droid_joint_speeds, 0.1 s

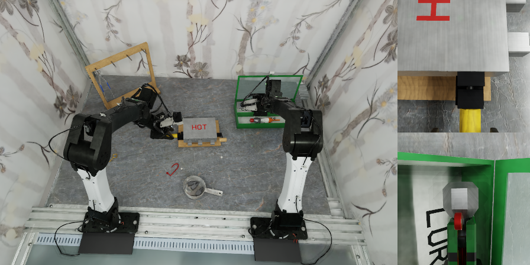R joints 1 128 89 -13 -16 -93, 553 -254 37, 58 28 -77, 79 5 62, 17. L joints -15 108 73 -39 34 65, 355 116 72, 5 -59 -81, -100 -8 0, 38. Camera -149 -6 903, 53 0 -85, 3 -100 1

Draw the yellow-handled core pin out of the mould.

[0.01, 0.00, -0.01, 0.00, 0.01, 0.01, 1.00, 0.00, 0.00, -0.02, 0.01, 0.00, 0.00, 0.59]
